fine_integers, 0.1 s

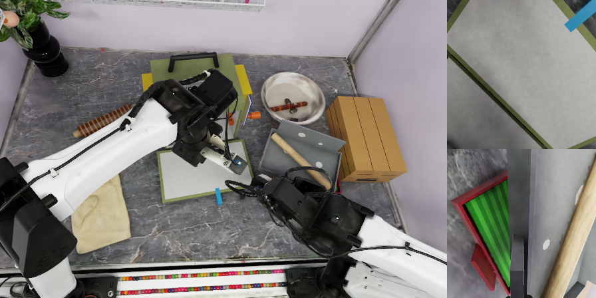R 208 -228 128, 65 -28 -71, 66 -27 70, 6. L 298 4 154, 18 -17 -97, -78 58 -25, 28. Camera 12 22 734, 44 -10 -89, -5 -99 9
20750,-22842,12798,20257,13451,5434,575,29780,417,15443,-13525,27122,-3549,2818

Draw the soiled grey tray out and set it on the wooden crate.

23493,-25222,13569,20801,12667,5020,0,29766,431,15412,-13525,27122,-3549,2714
